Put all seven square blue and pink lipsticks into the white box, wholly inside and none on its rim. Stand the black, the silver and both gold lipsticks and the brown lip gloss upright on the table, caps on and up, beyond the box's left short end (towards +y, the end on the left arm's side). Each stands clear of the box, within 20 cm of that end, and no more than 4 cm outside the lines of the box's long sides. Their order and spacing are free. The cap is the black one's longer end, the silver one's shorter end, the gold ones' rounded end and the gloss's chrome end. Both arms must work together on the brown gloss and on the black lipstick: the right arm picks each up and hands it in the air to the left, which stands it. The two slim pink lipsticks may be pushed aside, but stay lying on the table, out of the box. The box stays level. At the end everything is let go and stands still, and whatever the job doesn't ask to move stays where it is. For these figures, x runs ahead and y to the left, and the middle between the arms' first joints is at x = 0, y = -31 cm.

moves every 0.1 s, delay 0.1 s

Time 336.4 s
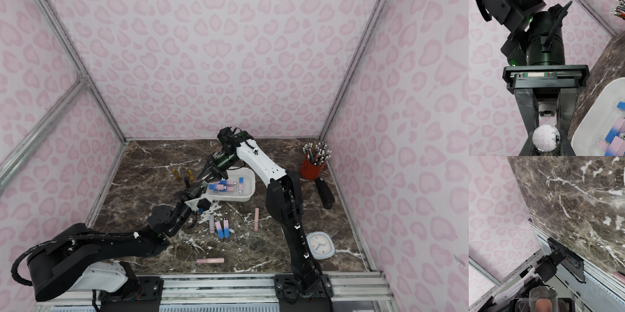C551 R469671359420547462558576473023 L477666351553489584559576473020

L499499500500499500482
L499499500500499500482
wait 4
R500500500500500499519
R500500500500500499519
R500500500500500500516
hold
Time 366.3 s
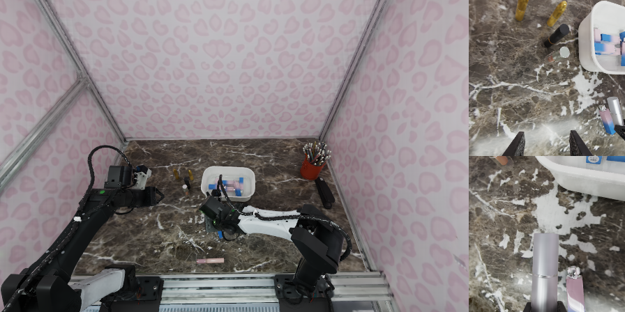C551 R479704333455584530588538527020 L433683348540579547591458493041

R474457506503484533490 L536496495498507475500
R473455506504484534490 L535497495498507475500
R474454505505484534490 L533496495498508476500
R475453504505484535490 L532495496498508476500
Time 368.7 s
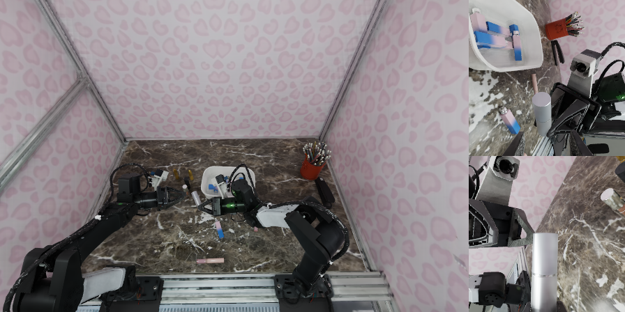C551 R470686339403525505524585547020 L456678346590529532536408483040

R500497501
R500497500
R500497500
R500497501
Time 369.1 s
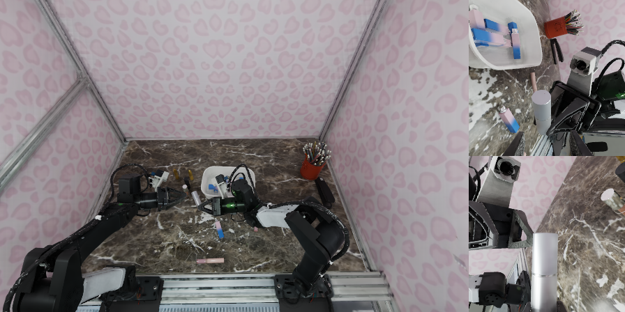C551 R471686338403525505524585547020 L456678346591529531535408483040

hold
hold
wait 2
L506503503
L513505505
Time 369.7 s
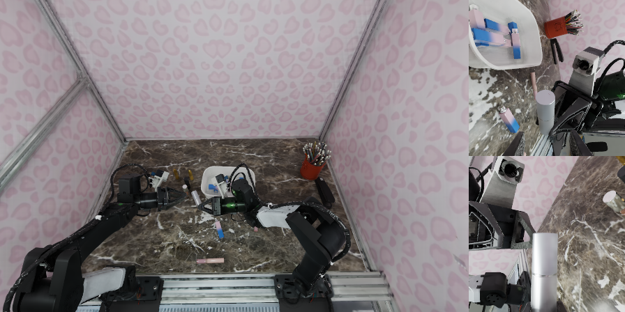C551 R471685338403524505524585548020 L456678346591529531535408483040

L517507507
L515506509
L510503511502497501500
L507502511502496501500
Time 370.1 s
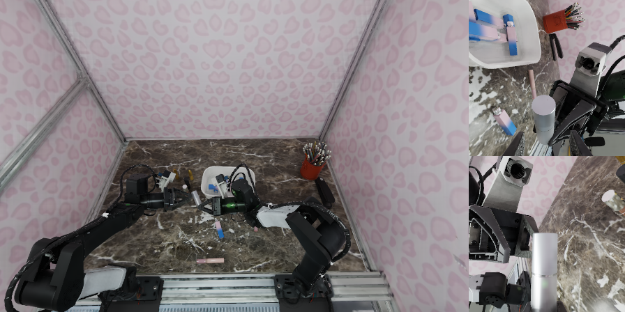C551 R471686339403525505524585547020 L462680346592529527534407483040

L506502510502496501500
L506502509502497501500
L505502508501497501500
L505502507501497501500
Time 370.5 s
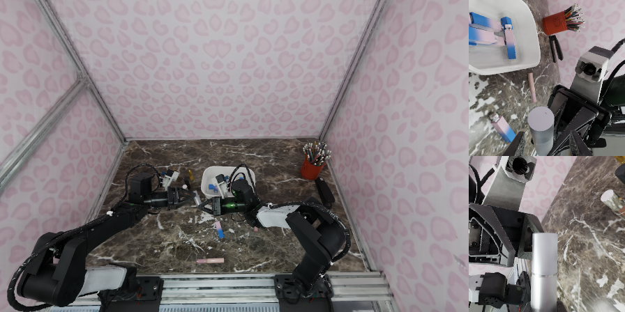C551 R471686339403525505524585547020 L464681348592529528534408483040

L506502507501497501500
L504501507501497501500
L501501506501497501500
L499500506501497501500
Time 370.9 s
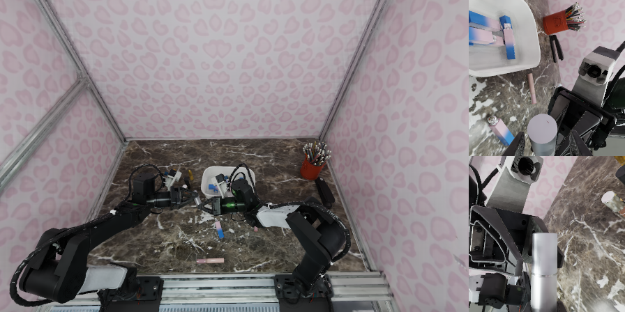C551 R471686339403525505524585547020 L466682348592529528534408483040

L499499505502497501500
L499500505502497501500
L499500505501497501500
L499500503
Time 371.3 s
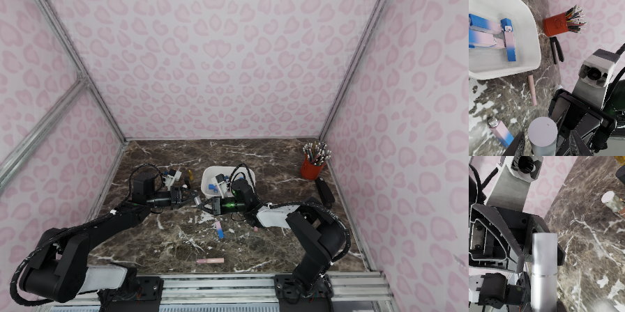C551 R471686339403525505524585547020 L466681349591529529535408483040

L499501502
hold
hold
hold
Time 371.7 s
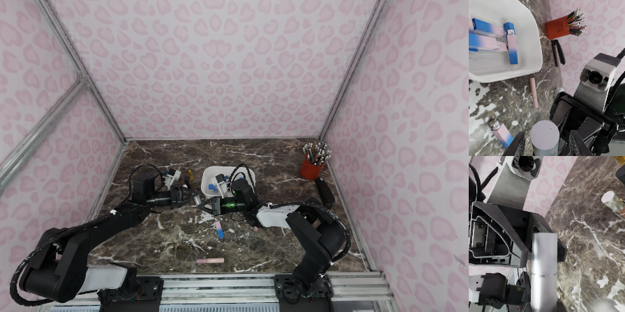C551 R471686339403525505524585547020 L466682350590529531536408483040

hold
L500500499500501500460
L500500499500501500460
L501499499501501499481
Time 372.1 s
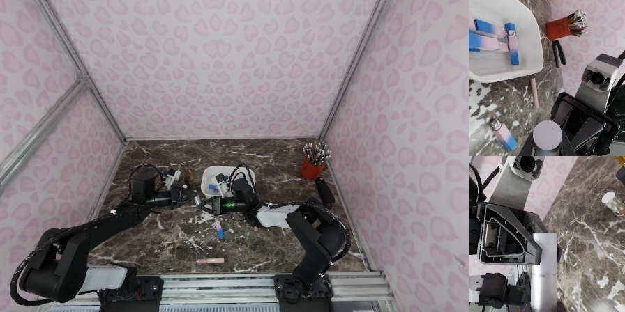C551 R471685339403525505524585547020 L466682350590530531536408483020

L501499499500501499481
L501499499500501499481
hold
hold
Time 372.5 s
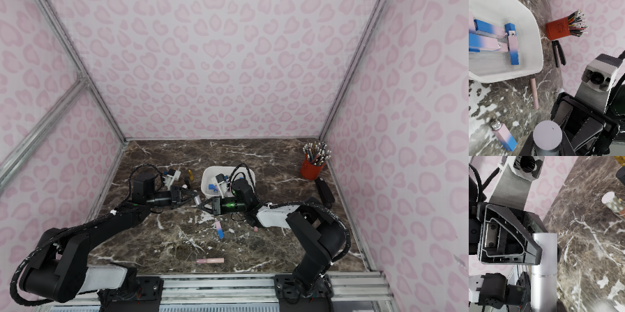C551 R471685339403525505524585547020 L466682350590530531536408483020

hold
hold
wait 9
R500501500500500500519
R500501499500500500519
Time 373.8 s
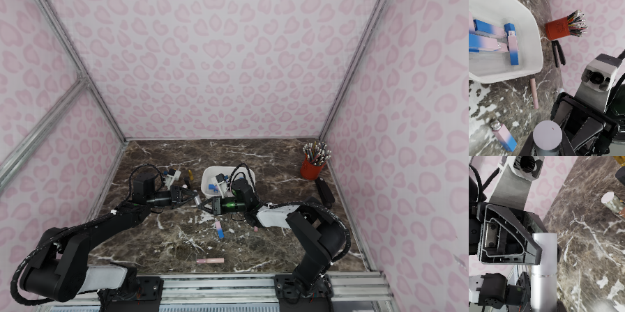C551 R471685339403525506524585547021 L466682350590529531536408483020

R500500500500500500517
R500500500 L499501502
L498502503501498502490
L498502504501497502490
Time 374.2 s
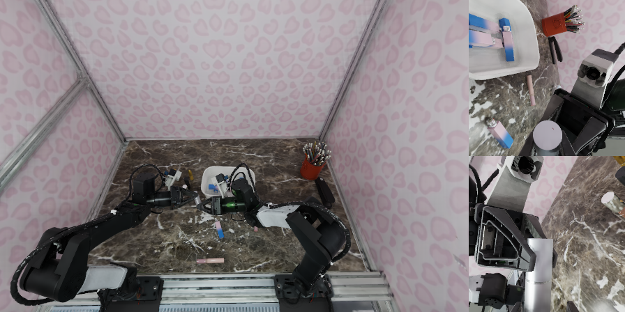C551 R471685339403525505524585547038 L466681349592528529534407483020

R509499499 L489499501501498502490
R517498498 L479496498501498502490
R523501494500500497500 L467493497505497505490
R527507489500500493500 L459489498510497508490
R521512487499499492500 L467490496510499508490
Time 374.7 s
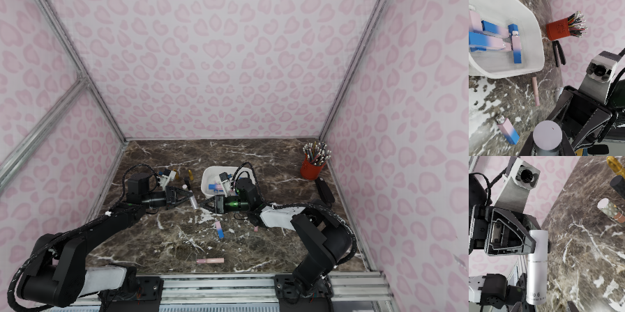C551 R474683340403524508525584549038 L460681349589530533537409483020

R518520485498500488500 L469494505512500510490
R516526486497502484500 L469497512514500511490
R515527488497503483500 L472498515513500510490
R515528488498504481500 L475502522514499512490
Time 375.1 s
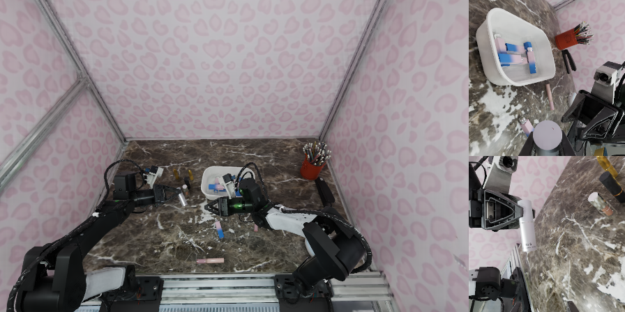C551 R479685337406534510534580550038 L447679353584534542547416473020

R514530487498504479500 L478504528516499513490
R512526488498504482500 L481503526514499511490
R511524490499505481500 L480503532517496513490
R511522492500506479500 L480503538520495515490
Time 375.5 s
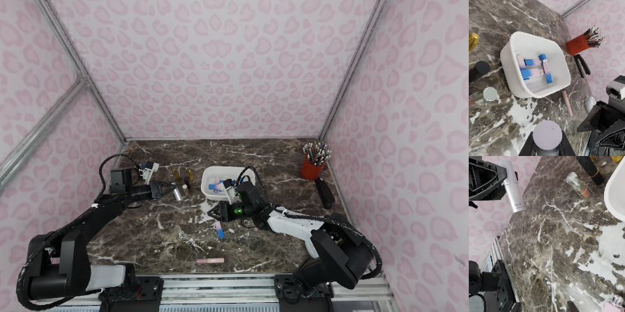C551 R481690334413547512547574548038 L443681359581537545554423466020

R509517494501504483500 L483500533517496513490
R510517494501505481500 L482501537519494514490
R512520494501506479500 L480502540522494516490
R511521491501506476500 L479508543524492518490
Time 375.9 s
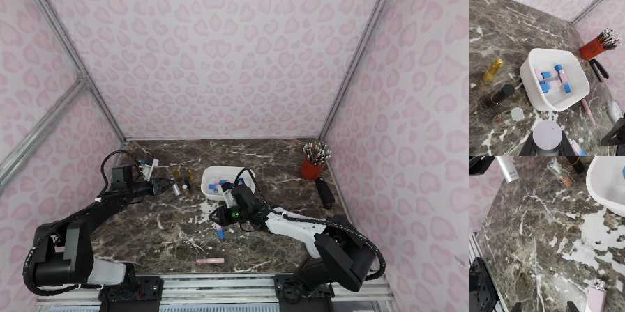C551 R482695332424562517562563547038 L440685368575539554564437457020

R513522492501507475500 L479512543525492519490
R515524493501508474500 L481512539527492519490
R516527494500509473500 L483515533527492520490
R517530494500510471500 L485519526526491520490
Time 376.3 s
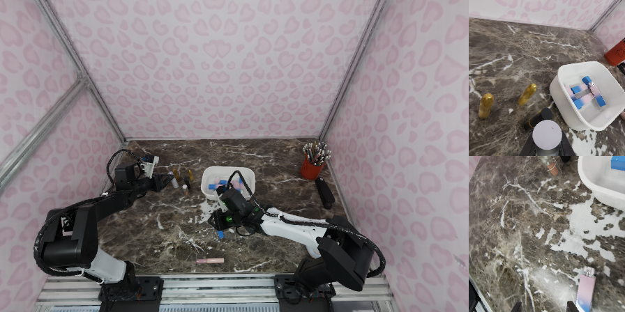C551 R482696329435573521573550547038 L435690377566538565574455451020

R518530494499510471500 L487518523527491520490
R519527495500510471500 L489514520527492520490
R520524496500510473500 L490509518527492518490
R519520496500509478500 L490500516523493515490
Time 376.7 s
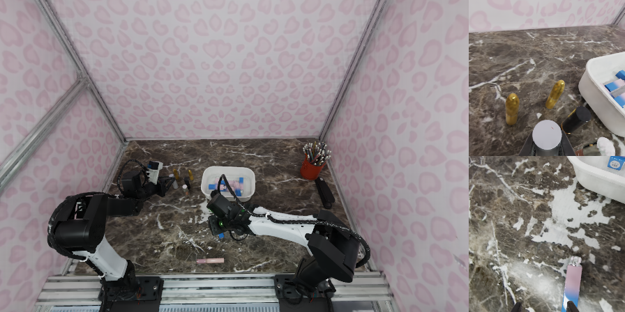C551 R482702328455586526584531544038 L434701381556535575583477449020

R519518496499509480500 L491497513519494511490
R519516496499508482500 L492495511515495509490
R516515497499507483500 L494499508512496507490
R516514496500506485500 L496503505508497506490
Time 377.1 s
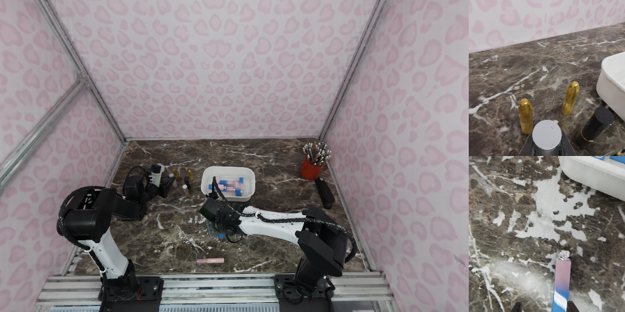C551 R483704327469591529590518540038 L433703384550528582586493450020

R515514495500505485500 L496505503506497504490
R515514495500505486500 L496505503505498503490
R514514495499505486500 L496506502504498503490
R514512496499505489500 L496504502503498503490
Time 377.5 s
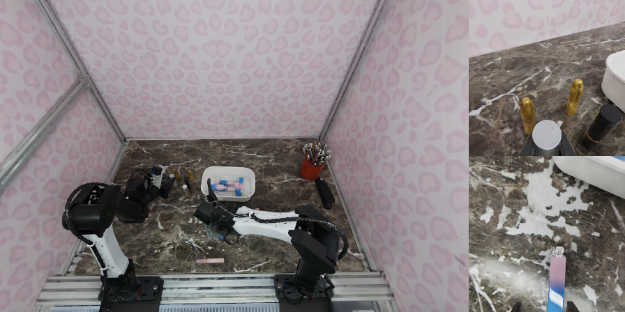C551 R484706327478593530592510538038 L432705384549526583587497450020

R514510497499504491500 L496501502502498502490
R513509497499503492500 L497500502502498502490
R512508497499503493500 L497501502502498502490
R511508497499503493500 L497501502502498502490
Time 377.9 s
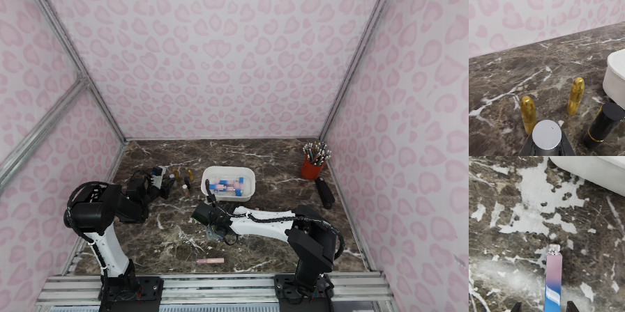C551 R484707326482594530593507536038 L432705384549525583587497450020

R509507497500502495500 L497502501
R506505498500501496500 L497502501
R503502499 L498501500
R502502500
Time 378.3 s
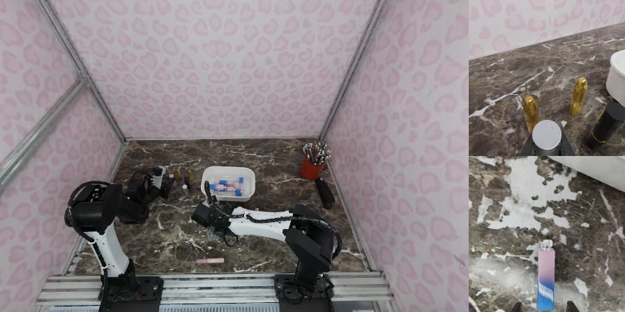C551 R486708326487594530594502534038 L432705385547525584587499451020

hold
hold
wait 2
R497506504 L500506499
R495512509 L499511498
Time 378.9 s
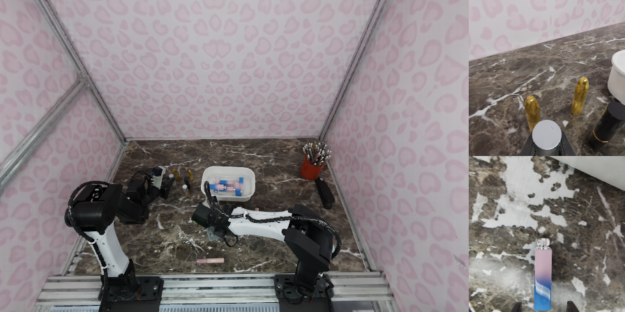C551 R487709326488595530594501534038 L432705385547525585588500452020

R495517510 L499512498
R495517510 L499508499
R496513508 L499505499
R498513506 L500505499
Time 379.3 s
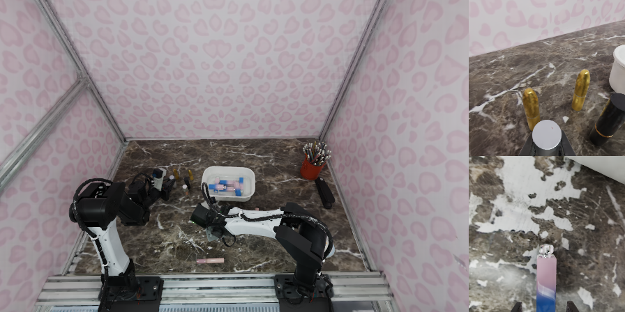C551 R485713327488595530594501534038 L432708385547524585588500452020

R501514503 L500505498
R503515502 L500505498
R504514502 L500505498
R504513502 L500505498
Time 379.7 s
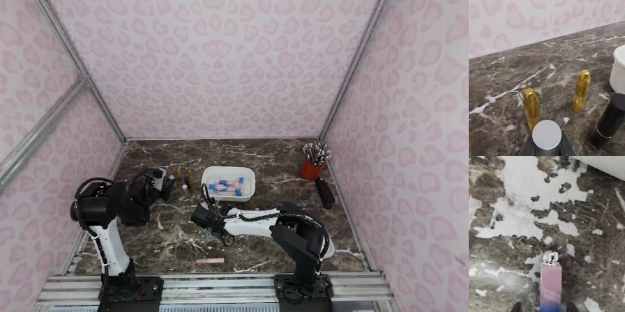C551 R484716328487594531594502534038 L431708385547523585588501452020

R504513502 L500505498
R504512502 L500505498
R504510502 L501505498
R504508501 L501505498
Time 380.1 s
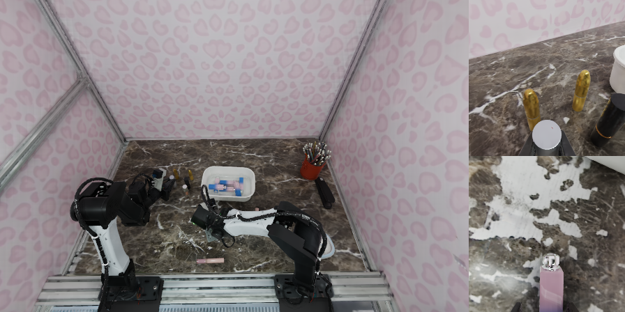C551 R484718328487594531594502534038 L431708385547523585588501452020

R505506501 L501505498
R505506500 L501505498
R505506500 L501504498
R505506500 L501504498
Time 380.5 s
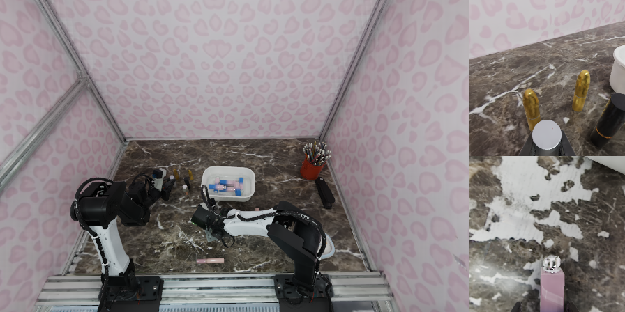C551 R484718328487594531594502534038 L432708385547523585587501452020

R504505500 L501504498
R502503500 L501504498
L500504498
L500504498
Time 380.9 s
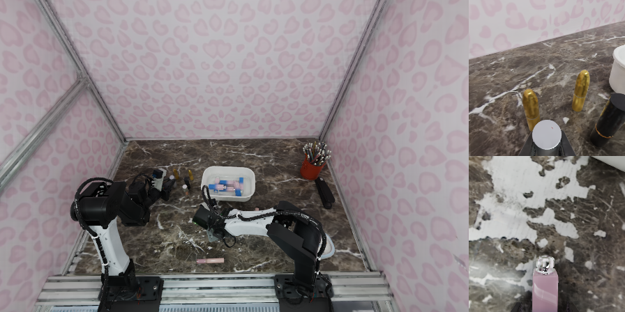C551 R486719329488594531594501534038 L432708385547523585587501451020

L500504499
L500504498
L500504499
L500504499
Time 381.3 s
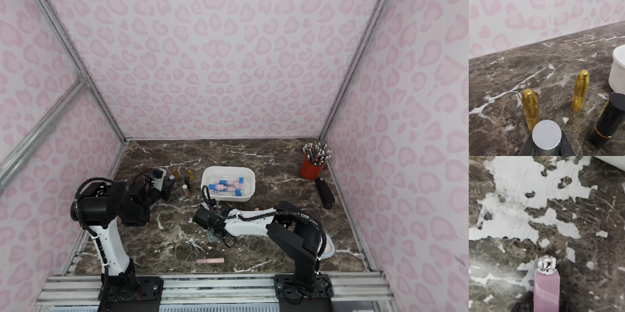C551 R485719329487594530594502535038 L432708384547523585587501451020

L500504499
R501500500500501500461 L500504499498500499531
R501500500500501500461 L500504499498500499531
R501500500500500500482 L500502499499500500525
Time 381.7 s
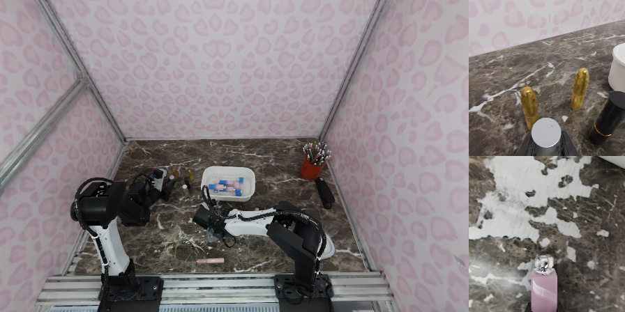C551 R485720328487594530594502535019 L432711383548527584587499451036

R500500500500500500482 L499486506506499500500
R501500500500501500482 L499477510510499500500
L499476510510499500500
L499477510510499500500
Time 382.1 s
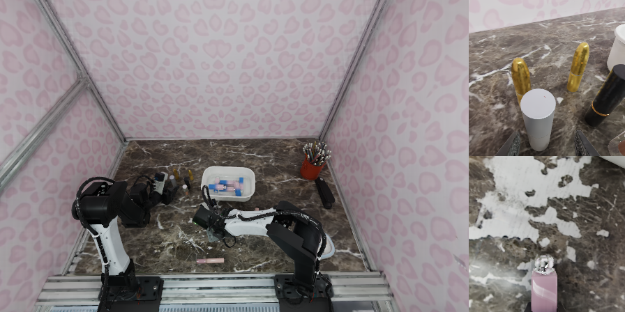C551 R485720328487594530594502535019 L432715382548532582587495451049

R500490500 L497476505509499500500
R500480500 L494475500507499500500
R500465500500499500490 L493476494505499500500
R498451501501498501490 L491480488
